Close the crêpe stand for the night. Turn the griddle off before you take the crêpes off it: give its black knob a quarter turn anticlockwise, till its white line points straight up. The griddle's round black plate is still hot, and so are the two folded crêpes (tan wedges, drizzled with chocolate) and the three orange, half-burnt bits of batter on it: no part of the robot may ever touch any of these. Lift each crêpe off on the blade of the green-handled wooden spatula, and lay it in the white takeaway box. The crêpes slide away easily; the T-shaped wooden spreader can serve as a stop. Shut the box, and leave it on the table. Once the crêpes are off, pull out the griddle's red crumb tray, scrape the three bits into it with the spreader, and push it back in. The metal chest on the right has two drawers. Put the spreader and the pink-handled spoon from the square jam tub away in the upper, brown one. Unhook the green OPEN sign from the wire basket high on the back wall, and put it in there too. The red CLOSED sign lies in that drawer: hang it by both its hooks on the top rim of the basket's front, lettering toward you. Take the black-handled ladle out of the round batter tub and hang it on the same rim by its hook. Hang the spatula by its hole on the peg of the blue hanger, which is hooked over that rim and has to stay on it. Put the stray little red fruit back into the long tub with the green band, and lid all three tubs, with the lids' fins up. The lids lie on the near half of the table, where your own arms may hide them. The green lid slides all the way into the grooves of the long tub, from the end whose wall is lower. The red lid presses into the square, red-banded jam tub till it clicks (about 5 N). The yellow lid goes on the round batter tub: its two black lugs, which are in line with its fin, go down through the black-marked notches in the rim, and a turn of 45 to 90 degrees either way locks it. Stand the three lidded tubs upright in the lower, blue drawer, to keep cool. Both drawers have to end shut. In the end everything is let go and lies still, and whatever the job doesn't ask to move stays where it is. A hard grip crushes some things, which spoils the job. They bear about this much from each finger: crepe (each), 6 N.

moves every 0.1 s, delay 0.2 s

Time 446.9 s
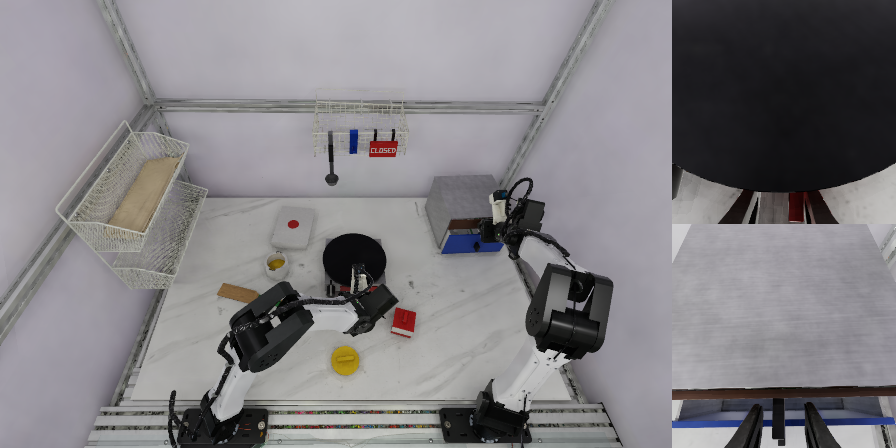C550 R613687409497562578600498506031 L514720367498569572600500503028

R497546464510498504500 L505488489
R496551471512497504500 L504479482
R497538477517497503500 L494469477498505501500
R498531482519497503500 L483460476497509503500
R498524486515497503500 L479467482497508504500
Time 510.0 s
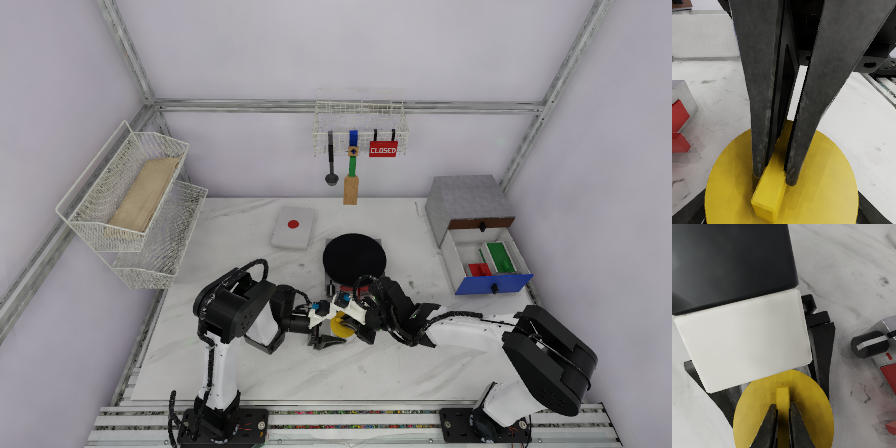C550 R503708339431567527535499594009 L506714338598522498498499400072

R502501505498529500500 L500500502
R503501504498528501500 L500500502
R503501504498527501500 L500500502
R502501504498520501500 L500500502
R501501503498512501500
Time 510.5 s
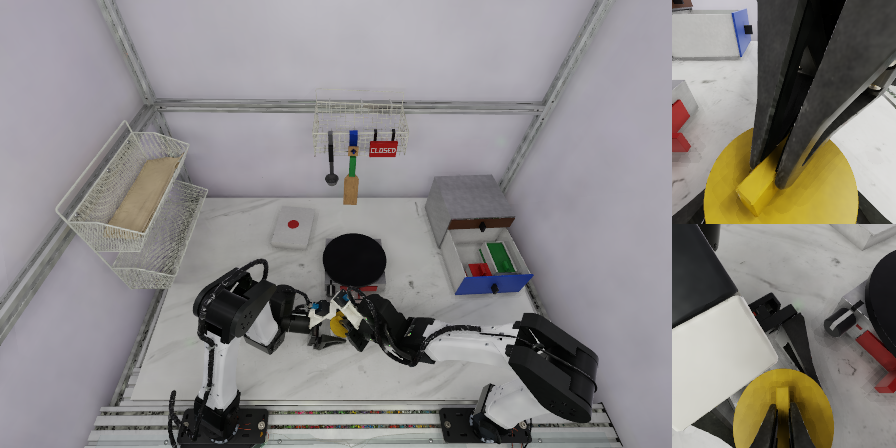C550 R503708340444567549565499576009 L506714338598522498498498400072

R500501503498506500500
R499501502499503499500
R499501501
R499502501
R499501501
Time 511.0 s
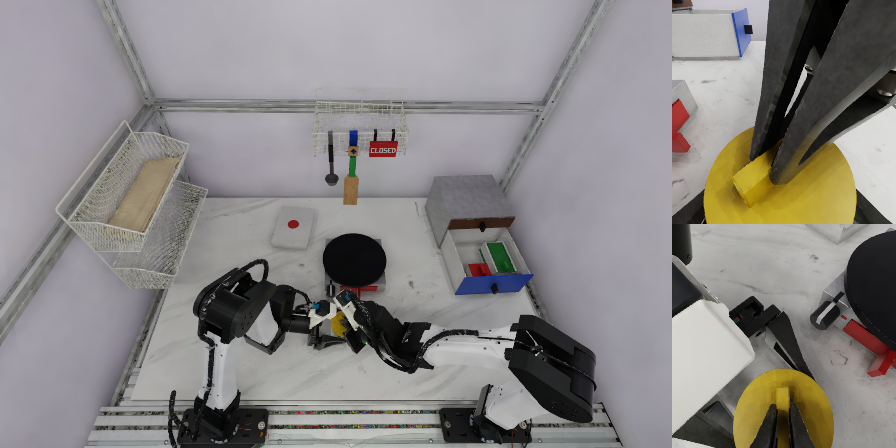C550 R504708340447566553572501570009 L506714338598522498498498400072

hold
hold
hold
L500500500501500500522
L500500500501500500522
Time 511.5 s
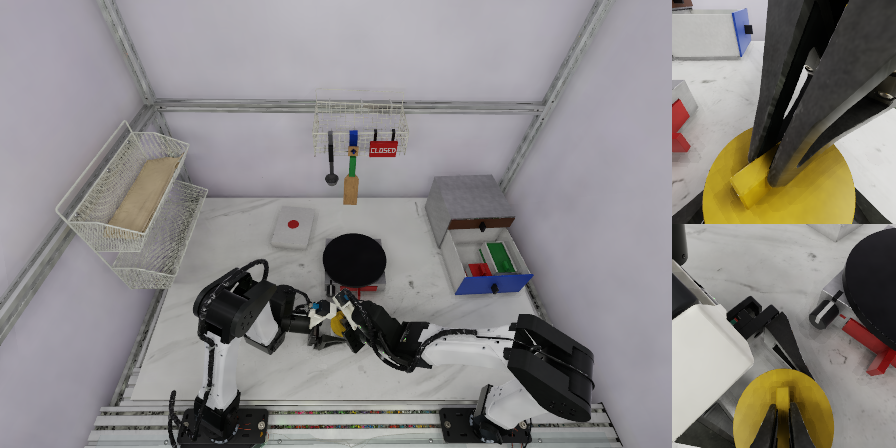C550 R504708340449567553572500569009 L506714338598522498499498400072

L500499500501501500515
L500497498503502499500
L501496498503502498500
L501495498504502498500
L493492499504502498500
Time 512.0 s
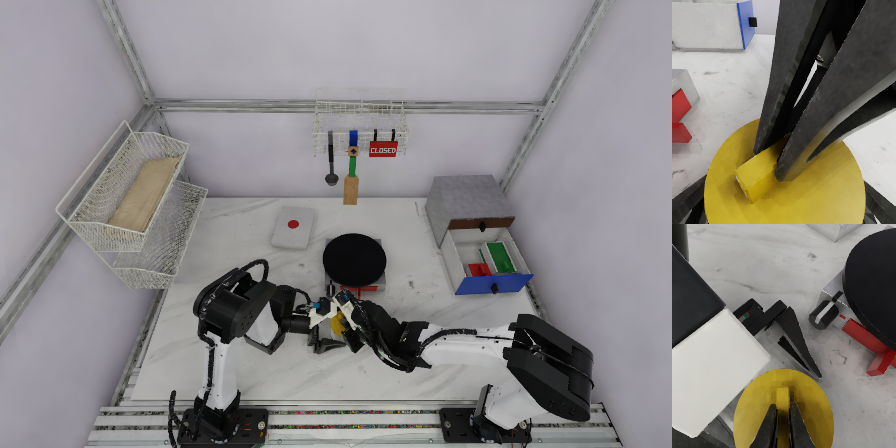C550 R503708340449567554572500569009 L506716339597524500501495400092

L484490498503502498500
L474484498502502498500
L469480496502502499500
L478485494501504499500
L481481489499505500500
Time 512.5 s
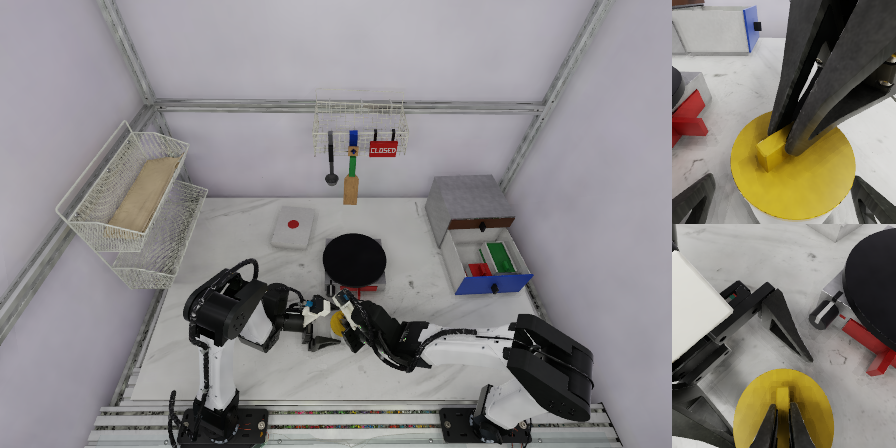C550 R503708340449567554572500569009 L499712341597523503503499400092

L481477487496505500500
L482470489497504499500
L483470492497504499500
L491485491495504499500
L496496490494504500500
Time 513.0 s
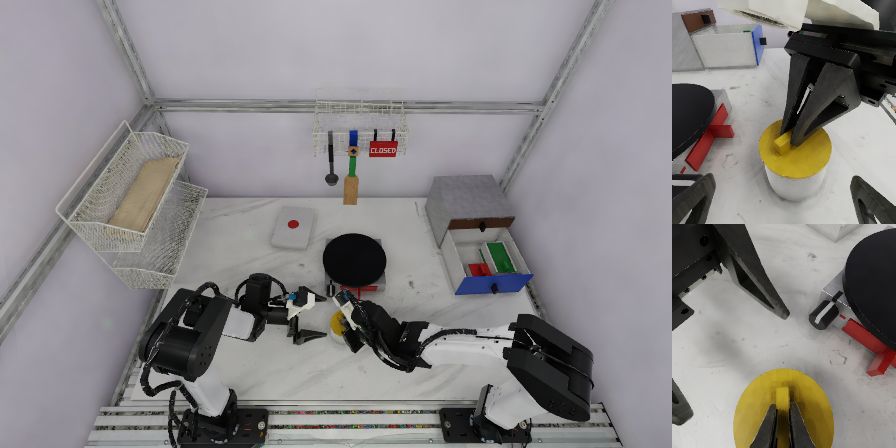C550 R503708340449567554572500569009 L492701341597522503503504400092

L499500490494503499500
L499498493497503499500
L500496495498503498500
L500495496499503498500
L500494499
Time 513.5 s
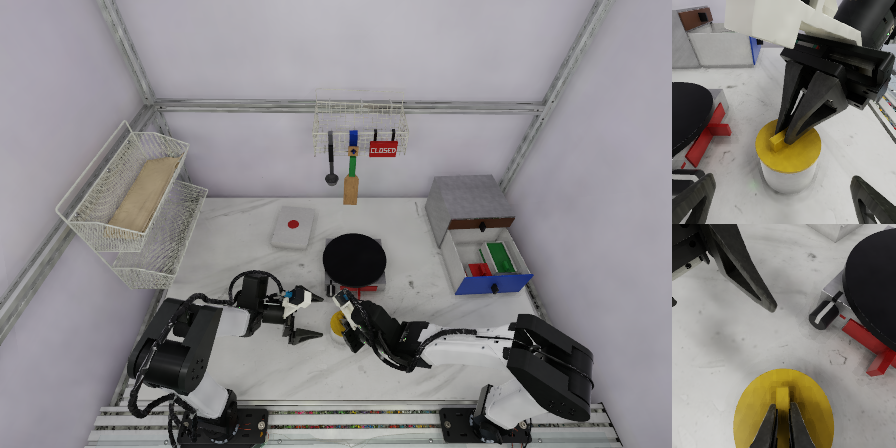C550 R503708341449567554572500569009 L491701339597524500501498400092

L500495500
L500496500
L500498500
hold
hold
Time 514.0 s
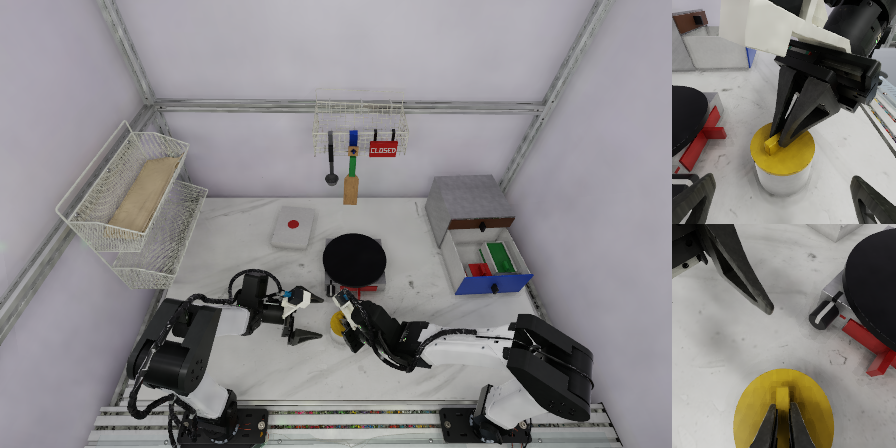C550 R503708341449567554572500569009 L491700338598522498499498400092

hold
R500489500
R500478500
R503461500
R505444501
R516433507501500503500
R524425516503501505500
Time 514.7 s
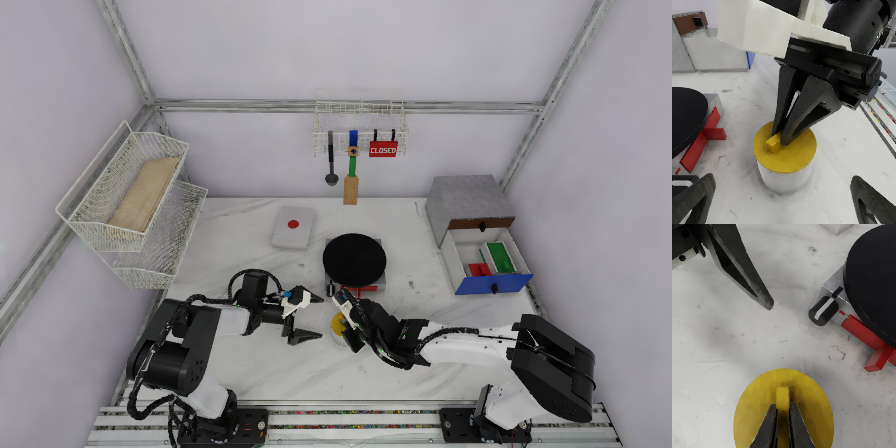C550 R506706339453573550572498570009 L491699338598522498499498400092

R531429521504502506500
R531439518504501504500
R529447514504499504500
R527449514504498504500
R527447516505498505500
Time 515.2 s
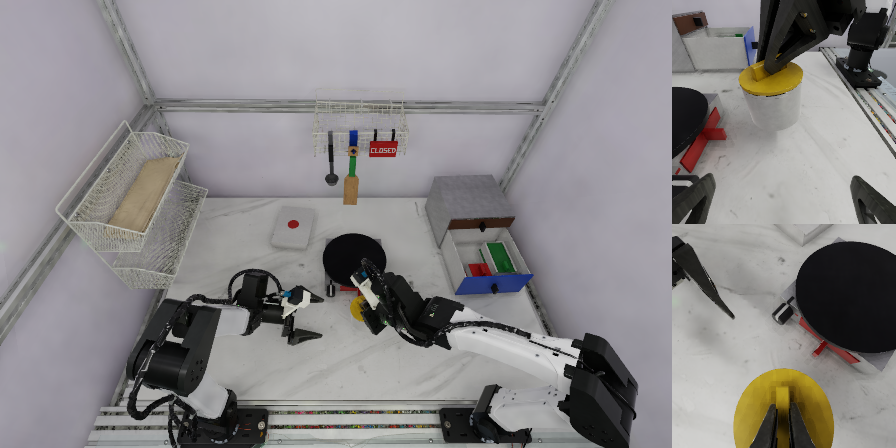C550 R519691345457575550575498566009 L491699338598522498499498400092

R525444517507498506500
R525444518508498507500
R525445518508497507500
R526447519508497506500
R526448519508497506500
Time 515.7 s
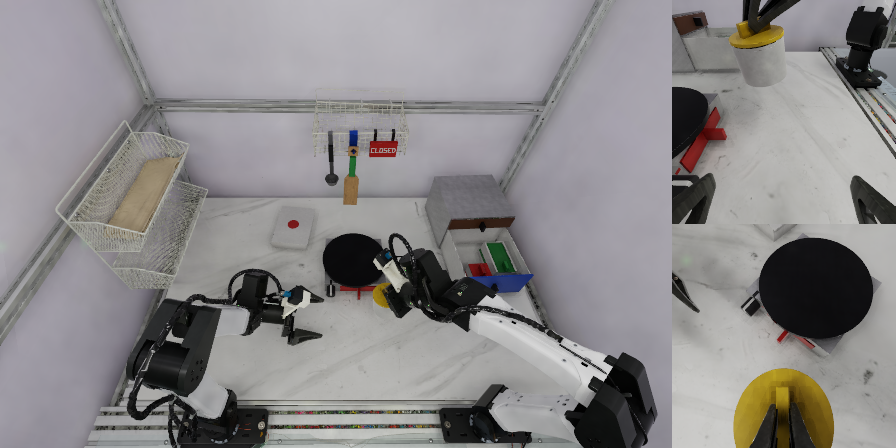C550 R533683351461578548577499564009 L491699338598522498499498400092

R526450519509496506500
R526453519509496506500
R526456520509496505500
R525458521508496505500
R525462523508496505500
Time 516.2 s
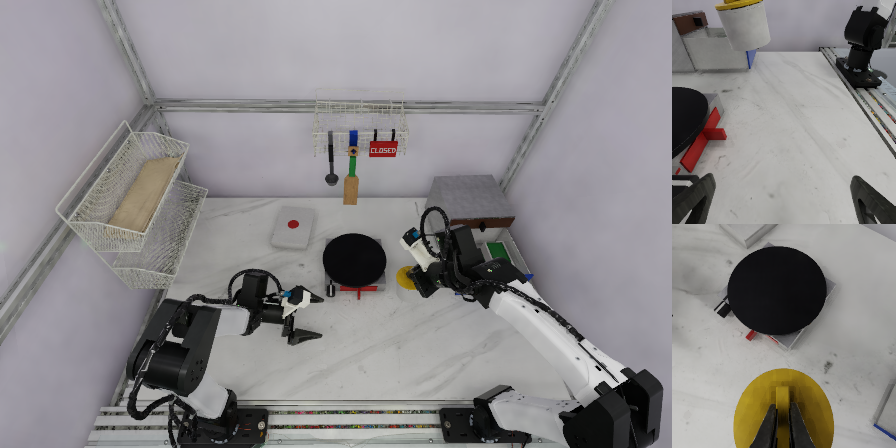C550 R548675359462578549579500562009 L491699338598522498499498400092

R525465524508495505500
R526467524509495504500
R525467525509495504500
R525468526510496504500
R525469527510496504500
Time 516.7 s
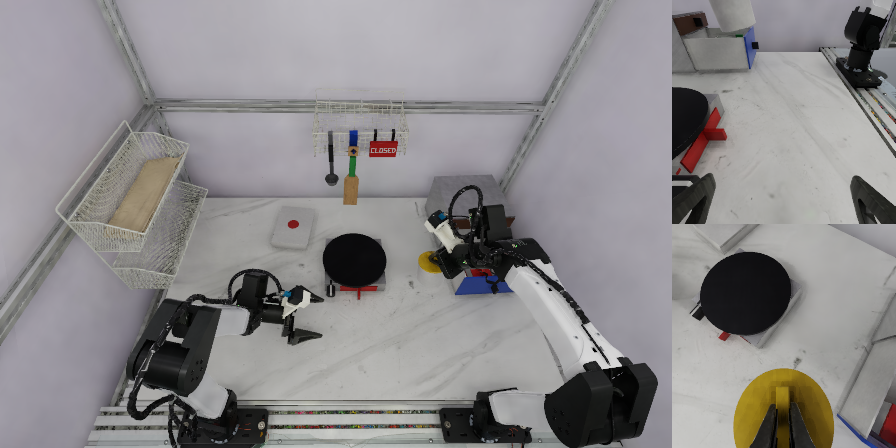C550 R563671368462579548580502560009 L491699339598522498499499400092

R525471527511496504500
R525472528511496504500
R525473528511497504500
R525474529512497504500
R525475530512497504500
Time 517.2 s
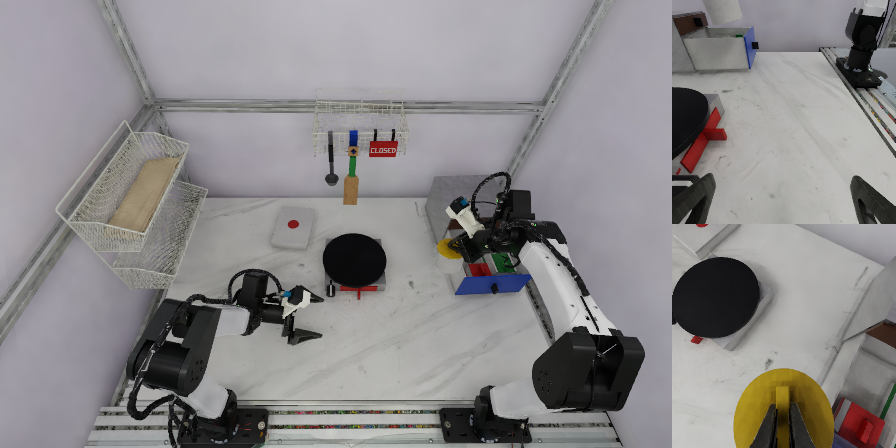C550 R577671378462578549582504558009 L491699339598522498499499400092

R525476530512497504500
R526476531513498503500
R525477530513498503500
R515474523513498503500
R513473523514497502500
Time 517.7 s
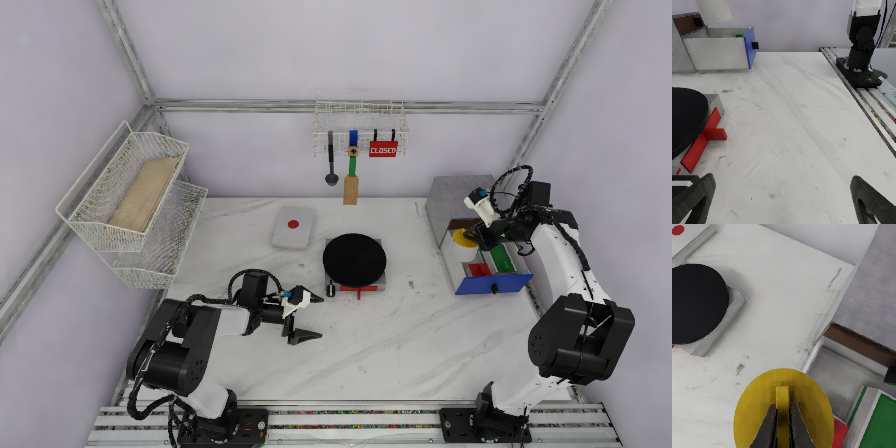C550 R590673388461577551583505555009 L491699339598522498499499400092

R510472522514497502500
R512472524514498502500
R511473522513498502500
R509473519513498502500
R506471517513498502500
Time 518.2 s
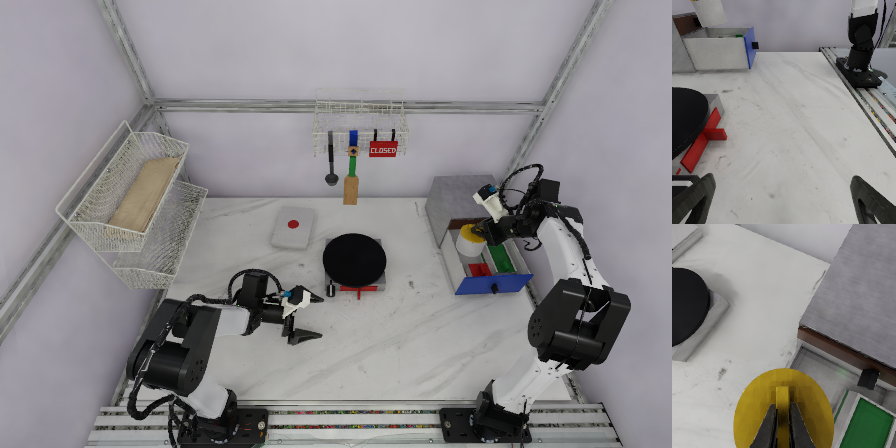C550 R596675394461575553584505554009 L491699339598522498499499400092

R505470516513498501500
R505470516513498501500
R505471516513498501500
R506471516513498501500
R505471515512498501500
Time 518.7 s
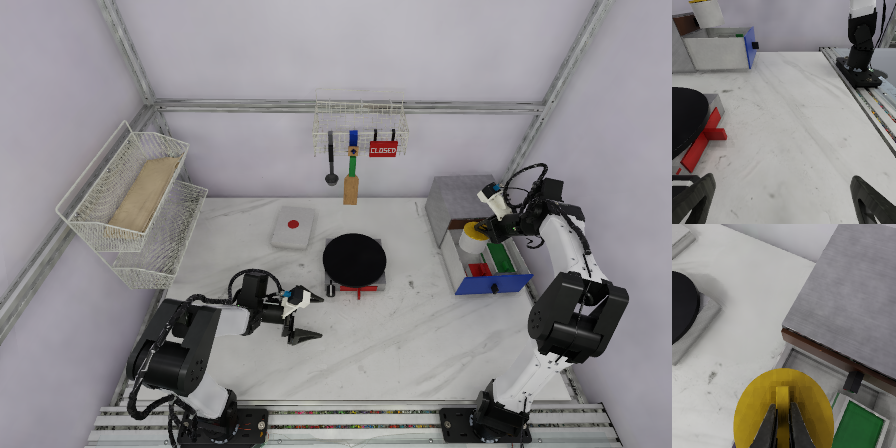C550 R599676396460574554584505554009 L491699339598522498499499400092

R502470514512498501500
R500469512512498501500
R499469510512497501500
R499469510512497501500
R499469510512498501500
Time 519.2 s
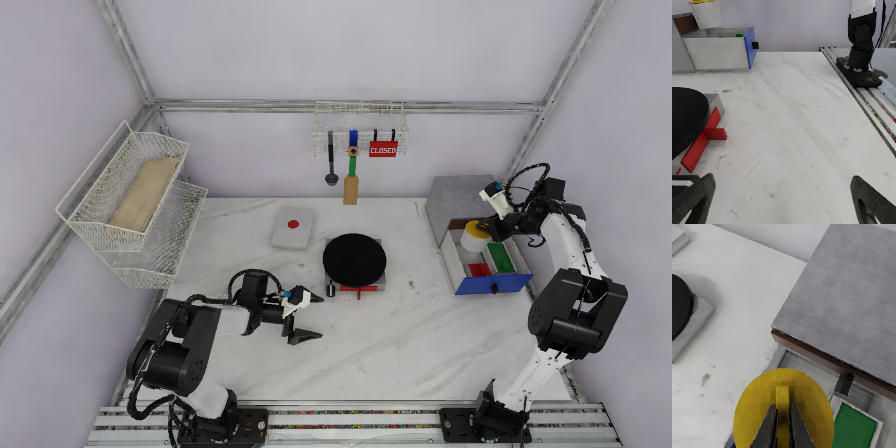C550 R601677398461574555584505554009 L491699339598522498499499400092

R499470509512498501500
R499473508510498501500
R499478505508499500500
R498483502505499500500
R498490499
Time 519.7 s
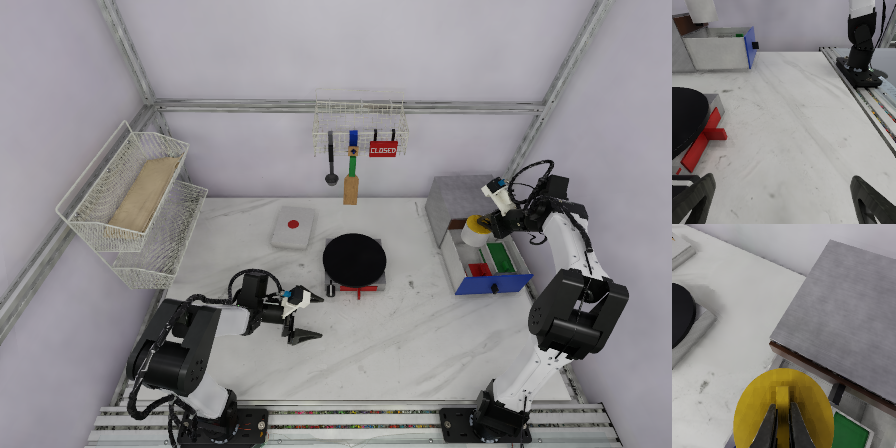C550 R601672401459569560583502555009 L491699339598522498499499400092

R499492497
R499493497
R499494497
R500497498
hold
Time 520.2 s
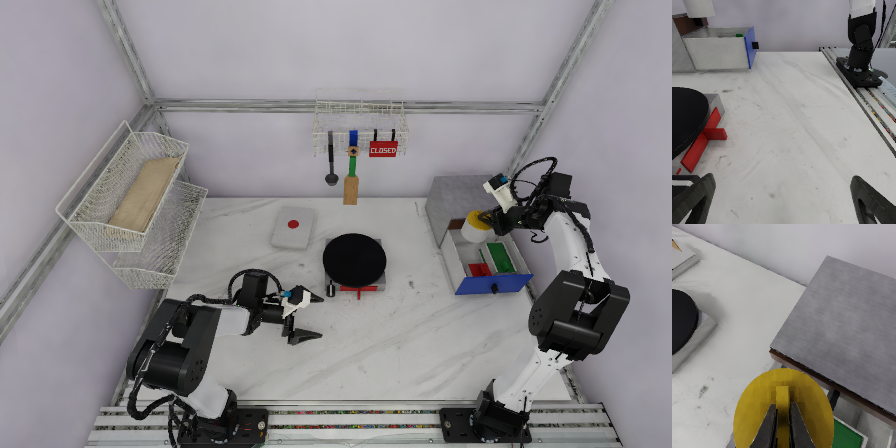C550 R600669401458567561583501556009 L491699339598522498499499400092

R500503499
R500503499
R500503499
R500503499
R500503500
R501502500
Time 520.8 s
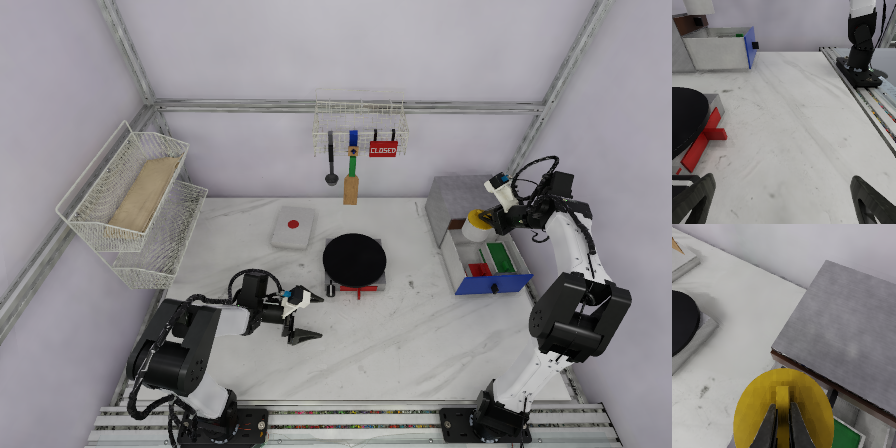C550 R600669401458567561583501556009 L491699339598522498499499400092

R501502500
R501502500
R501502501
hold
R501510501
R501518501
R501526501
R501533500
R501533501
R502531503
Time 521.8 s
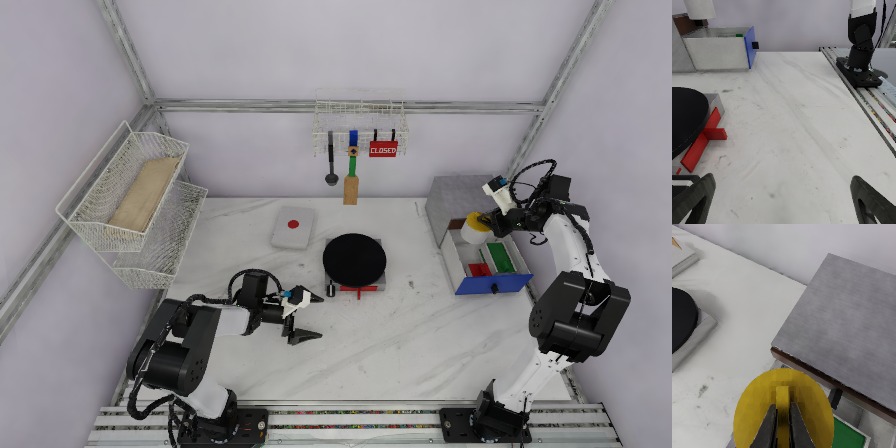C550 R600674400458568560583502556009 L491700339598522498499499400092

R502530503
R502530503
R502528503
R502524503
R502523503
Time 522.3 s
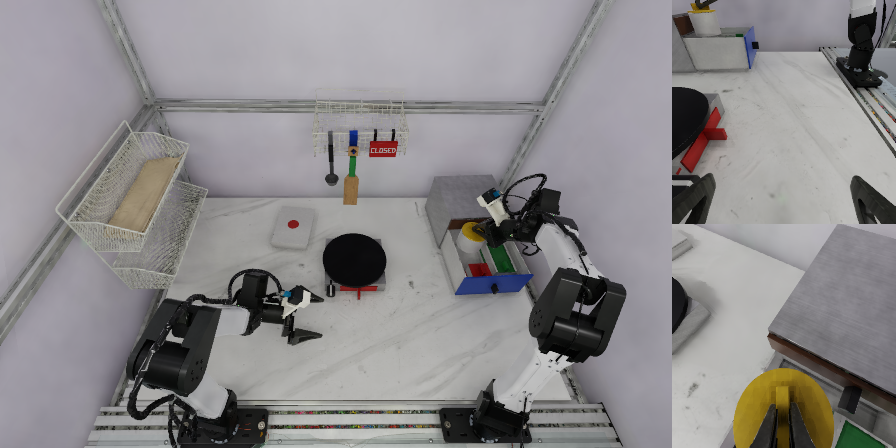C550 R600683400458568560583502556009 L491700339598522498499499400092

R502525502
R501527501
R501529500
R501530500
R501532500
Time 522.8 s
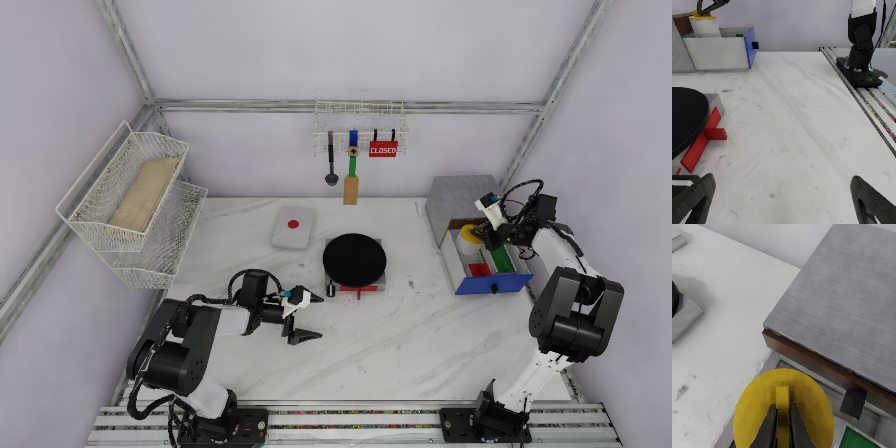C550 R600686401459566562583499556009 L491700339598522498499499400092

R501532500
R501532500
R501532500
R501532499
R501532499
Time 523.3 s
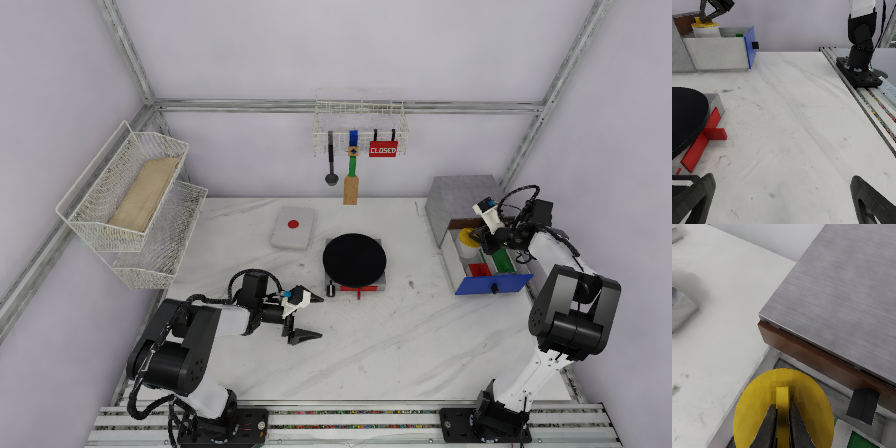C550 R600691401459566563583499556009 L491700339598522498499499400092

R501531498
R501531498
R500530498
R500527498
R500527498
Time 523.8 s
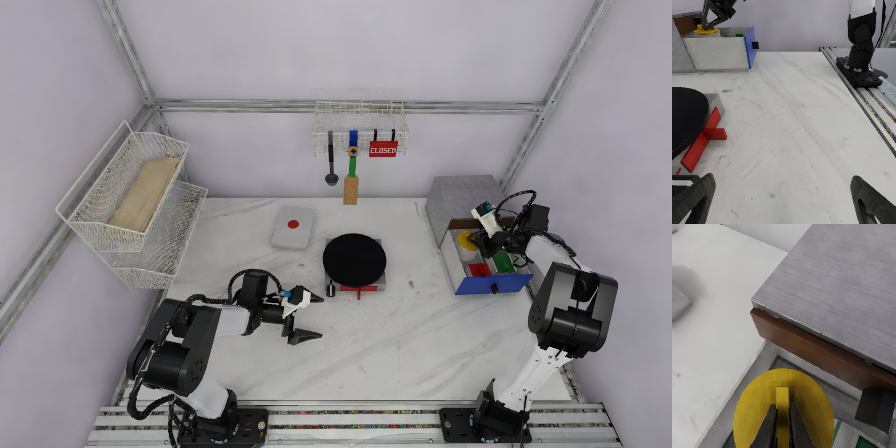C550 R601696401459566563583499556009 L491700339598522498499499400092

R500527497
R499529496497500500500
R499531496497500501500
R499529496497501501500
R499526497497501501500
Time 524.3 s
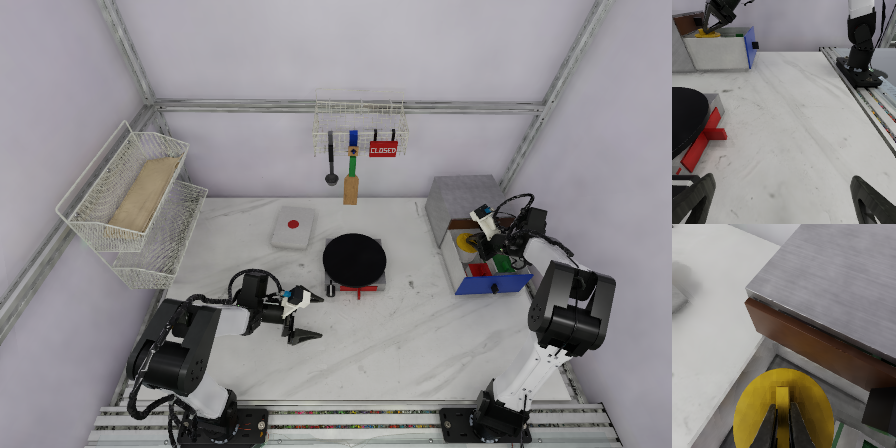C550 R601698401459566563583498556009 L491700339598522498499499400092

R500522497497500501500
R500520497497500500500
R499521497496500501500
R500520497496501501500
R499518496497501501500
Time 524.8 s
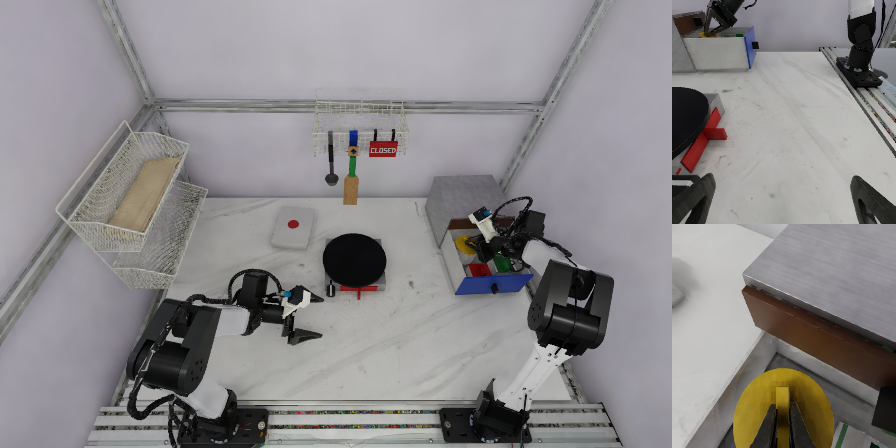C550 R601700401459566563583498556009 L491700339598522498499499400092

R499512497
R500505499
hold
hold
hold
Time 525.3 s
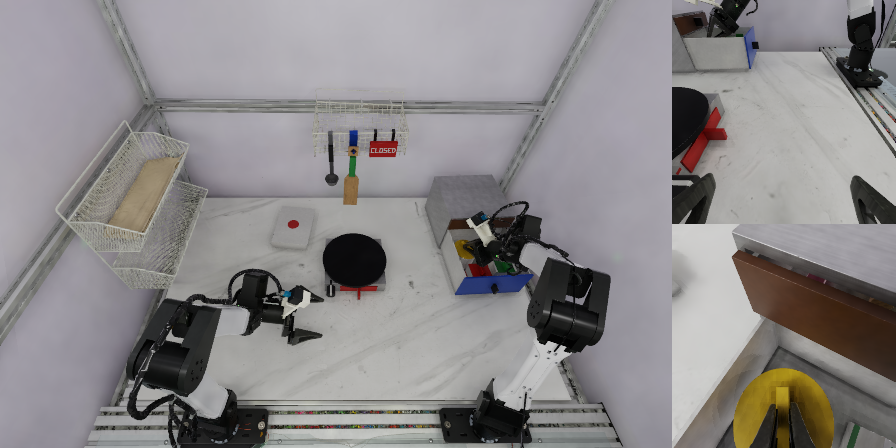C550 R600704401459567562583500556009 L491700339598522498499499400092

hold
R500501499499500500523
R500501499499500500523
R500501499499500500516
R500502499
R500502499
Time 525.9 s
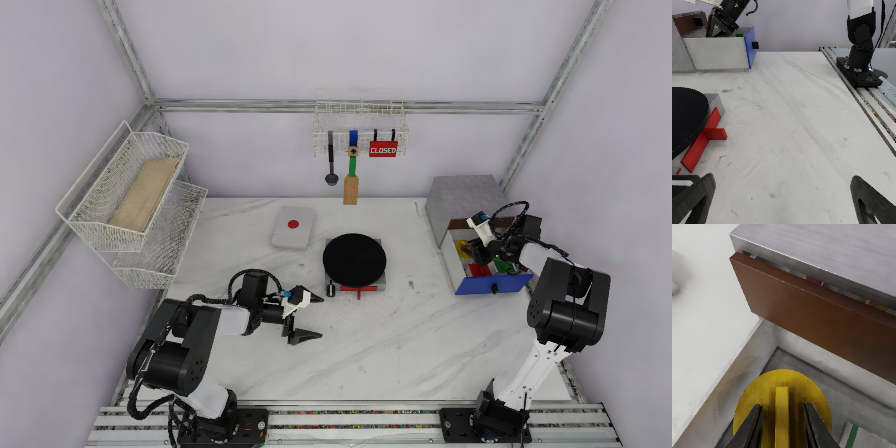C550 R601704401459567562583499556031 L491700339598522498499499400092

hold
R502491495
R505481491
R508467486
R510452484
R507447475502498499500
R502449469503496498500
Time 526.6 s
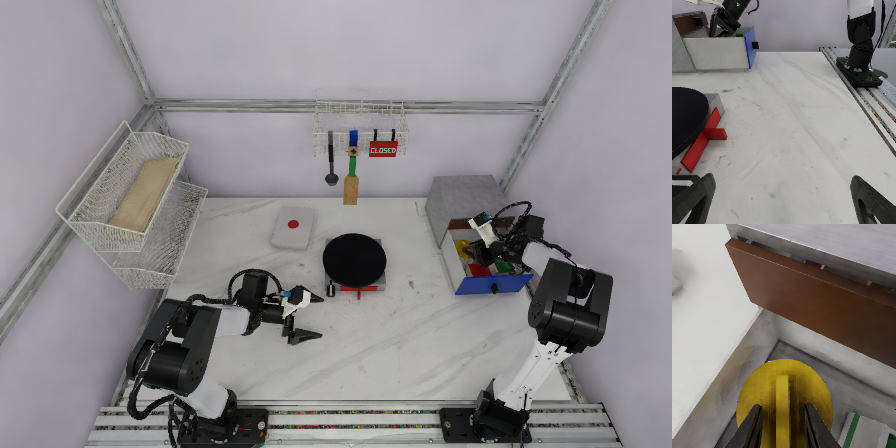C550 R603702398459569560584503554031 L491700339598522498499499400092

R497463459502495499500
R494475454501495500500
R493486449501497502500
R493490448501499503500
R496491450505503503500
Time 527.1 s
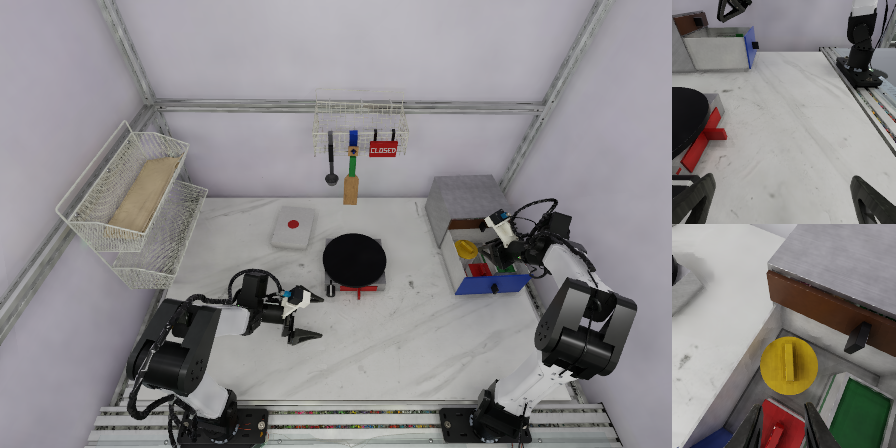C550 R606690385461569561584500554031 L491700339598522498499499400092

R499489453508506503500
R502491457511510503500
R506492463514513503500
R509498472516516504500
R512502479517518504500
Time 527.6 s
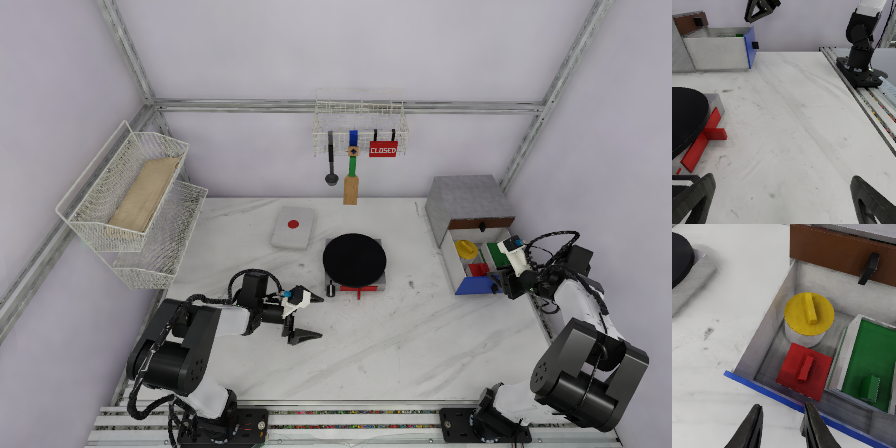C550 R608691365468565568590500543031 L491700339598522498499499400092

R514508492518519504500
R516511502519520503500
R517511517519518502500
R520509527518518500500
R519501540515514498500
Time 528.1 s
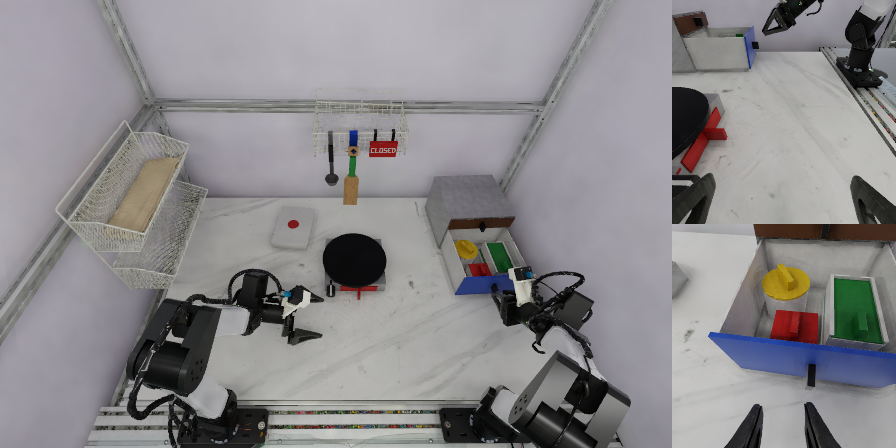C550 R610702357483554582598504518031 L491700339598522498499499400092

R514493546513509496500
R512483550512506494500
R511481552510505494500
R511480553508505495500
R511480553507506495500
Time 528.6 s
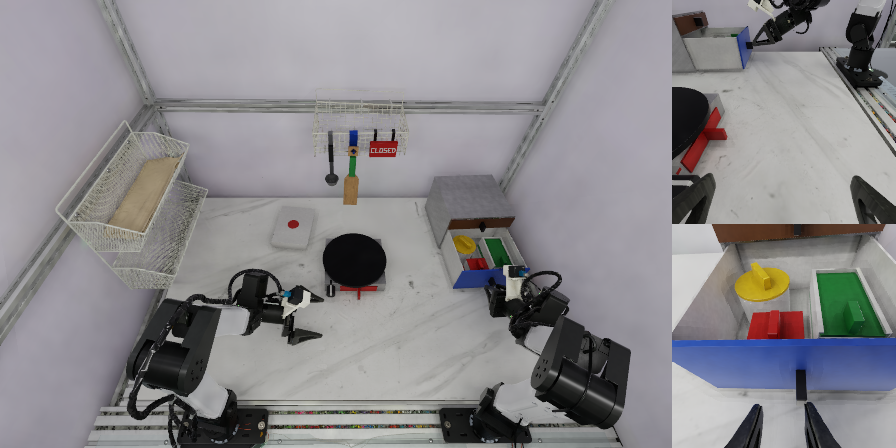C550 R612708371488548587599505511031 L491700339598522498499499400092

R510480553507505495500
R510480553507505495500
R510480553507505495500
R510480553507505495500
R511480551507505495500
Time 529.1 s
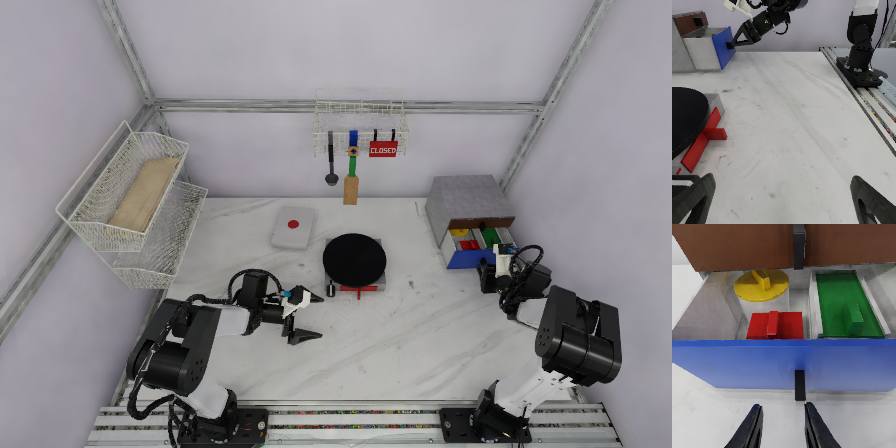C550 R611708389488548587599505511031 L491700339598522498499499400092

R507483544506504496500
R505486536505504497500
R504486531505503497500
R505486527505503498500
R505486524505503498500
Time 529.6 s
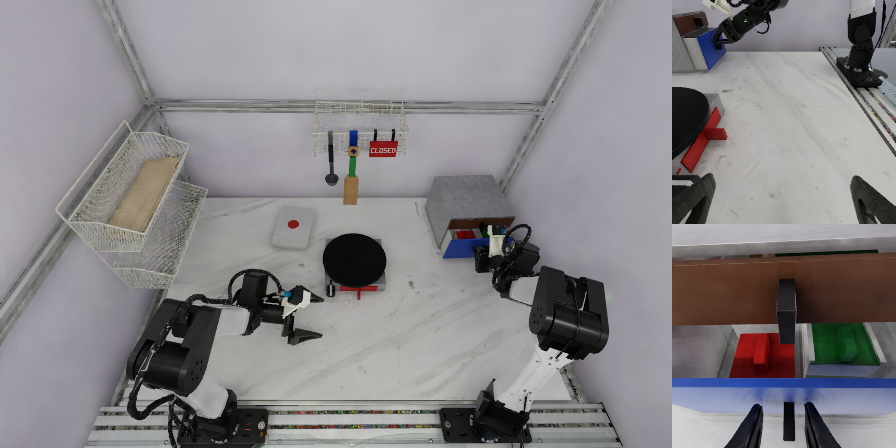C550 R612707403491547588600502509031 L491700339598522498499499400092

R504485521505503497500
R503485517505502497500
R503485517505502497500
R503485518505501497500
R503485520505502497500
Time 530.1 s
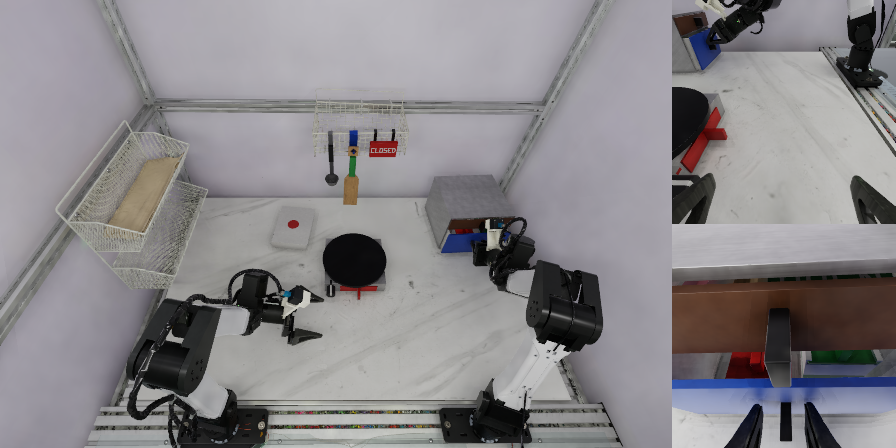C550 R612707407492547588600502507031 L491700339598522498499499400092

R503485519505502497500
R503485516505502498500
R503485513505501498500
R503485511505501498500
R503485511505501497500
